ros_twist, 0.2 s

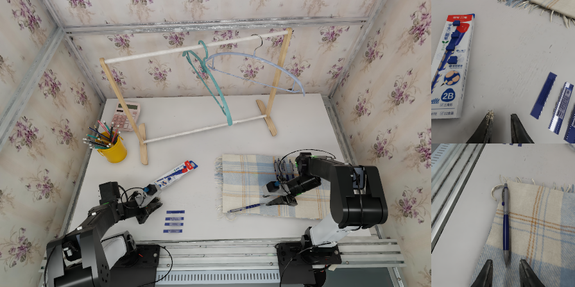R 177 -181 60, -17 77 -62, 98 22 0, 30. L 184 229 32, 42 -65 -63, -84 -55 1, 21. Camera -129 -7 923, 54 1 -84, -1 -100 -2

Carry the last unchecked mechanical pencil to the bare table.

right_twist: {linear: {x: 0.000, y: 0.002, z: -0.002}, angular: {x: 0.00, y: 0.00, z: 0.00}}
right_gripper: {position: 0.030}
left_twist: {linear: {x: 0.000, y: 0.000, z: 0.000}, angular: {x: 0.00, y: 0.00, z: 0.00}}
left_gripper: {position: 0.022}
